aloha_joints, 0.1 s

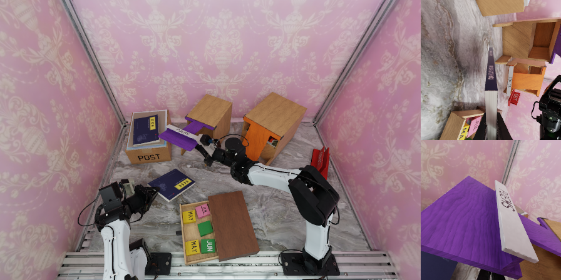R joints 43 112 71 35 -18 -15, 389 122 223, 49 86 -11, 86 -46 24, 0. L joints 27 46 25 -31 51 -45, 235 275 134, 70 -51 -50, 40 -30 87, 11. Camera -122 61 885, 63 0 -77, 0 -100 0
[0.470, 0.799, 0.428, -0.546, 0.889, -0.778, 0.12, 0.744, 1.954, 1.239, 0.614, -0.314, -0.266, 0.00]

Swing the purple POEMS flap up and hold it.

[0.471, 0.788, 0.435, -0.554, 0.956, -0.790, 0.00, 0.745, 1.949, 1.237, 0.626, -0.319, -0.266, 0.00]
